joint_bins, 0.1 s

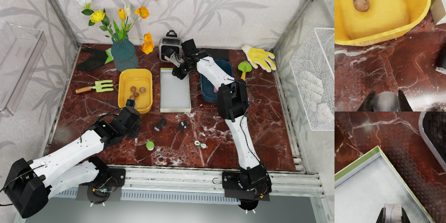R joints 28 148 131 -43 -18 -26, 533 3 40, 31 47 -83, 83 -55 0, 16. L joints -40 56 31 -36 -16 -26, 212 189 84, 55 -9 -83, -16 -99 0, 26. Camera -130 27 891, 45 1 -89, 3 -100 1

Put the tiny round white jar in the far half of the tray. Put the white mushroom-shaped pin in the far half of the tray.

128 129 125 128 128 128 0 128 128 128 128 128 128 0
